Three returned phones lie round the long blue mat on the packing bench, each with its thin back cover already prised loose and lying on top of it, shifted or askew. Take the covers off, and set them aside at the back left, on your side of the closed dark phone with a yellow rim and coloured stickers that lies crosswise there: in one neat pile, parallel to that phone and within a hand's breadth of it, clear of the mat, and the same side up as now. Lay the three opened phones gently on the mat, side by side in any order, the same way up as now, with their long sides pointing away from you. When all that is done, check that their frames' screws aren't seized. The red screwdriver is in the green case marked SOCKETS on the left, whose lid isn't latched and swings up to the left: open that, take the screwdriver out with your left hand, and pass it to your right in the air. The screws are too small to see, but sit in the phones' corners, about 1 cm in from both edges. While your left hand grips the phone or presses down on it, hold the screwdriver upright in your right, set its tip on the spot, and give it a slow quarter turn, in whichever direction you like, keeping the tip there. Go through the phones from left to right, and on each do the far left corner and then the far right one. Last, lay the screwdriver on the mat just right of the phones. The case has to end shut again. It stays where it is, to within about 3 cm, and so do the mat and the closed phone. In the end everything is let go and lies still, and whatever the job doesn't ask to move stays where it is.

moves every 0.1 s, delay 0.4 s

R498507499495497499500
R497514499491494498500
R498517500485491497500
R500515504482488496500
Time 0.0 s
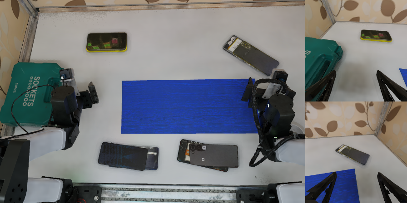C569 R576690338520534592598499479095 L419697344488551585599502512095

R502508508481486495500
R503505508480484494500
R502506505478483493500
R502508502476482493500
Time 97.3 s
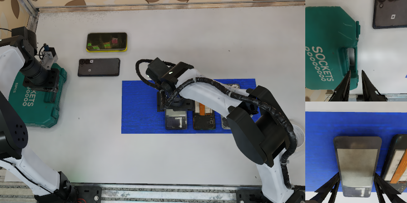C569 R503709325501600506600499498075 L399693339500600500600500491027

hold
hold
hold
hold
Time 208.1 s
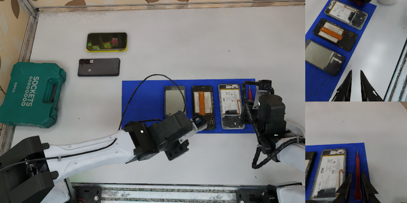C569 R568706327506567574600501491024 L509695293548585521541499409021

R501501497497500499500
R501502493495500499500
R501495494495500499500
R501489494496500499500
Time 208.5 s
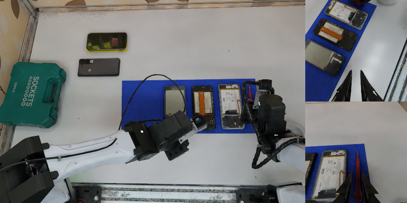C569 R568706327506567574600501491024 L509695293548585521541499409021

R501486495496499499500
R501487493495499499500
R501490491491499499500
R501490491489499499500
R501487495489500499500
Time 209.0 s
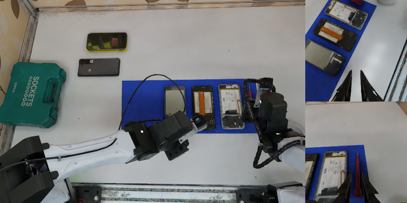C569 R568702327506567574600501491024 L509695293548585521541499409021

R501485497490500500500
R502486497491500500500
R502487497493500500500
R503490496494500500500
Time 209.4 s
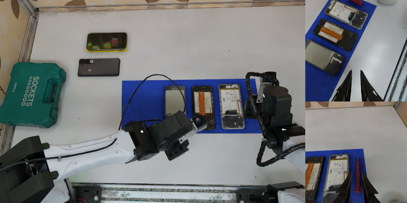C569 R568695328506568573600501491024 L509695293548585521541499409021

R503493496496500500500
R503497495496500500500
R502500495497500499500
R502500496
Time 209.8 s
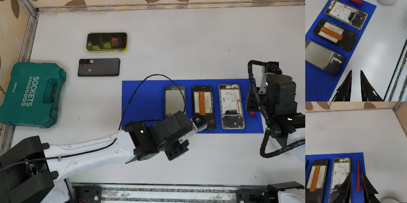C569 R567688331505571570600501491024 L509695293548585521541499409021

R502500496
R502500497
R502500497
R501499497
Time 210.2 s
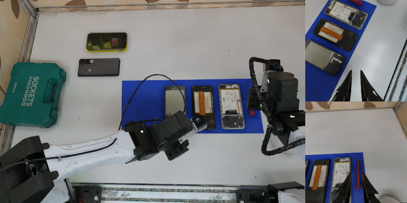C569 R568687331505572569600501491024 L509695293548585521541499409021

R501498498
hold
hold
hold
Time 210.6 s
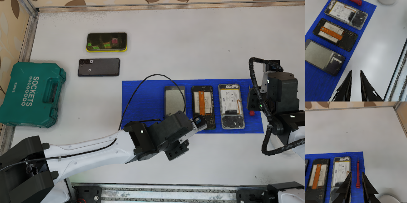C569 R568688330505573568600501491024 L509695293548585521541499409021

hold
hold
hold
hold
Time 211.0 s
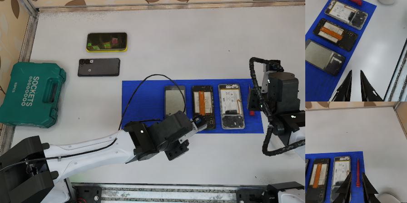C569 R568687329505573568600501491024 L509695293548585521541499409021

hold
hold
hold
hold
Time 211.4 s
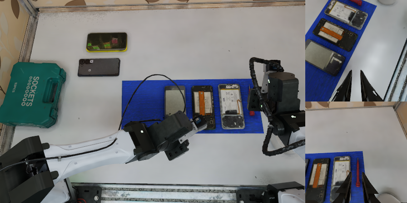C569 R568687329505573568600501491024 L509695293548585521541499409021

hold
hold
hold
hold
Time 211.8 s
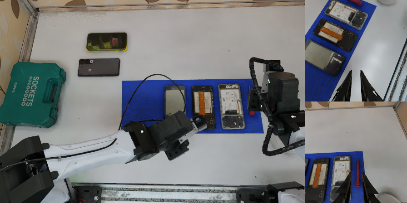C569 R568687329505573568600501491024 L509695293548585521541499409021

done
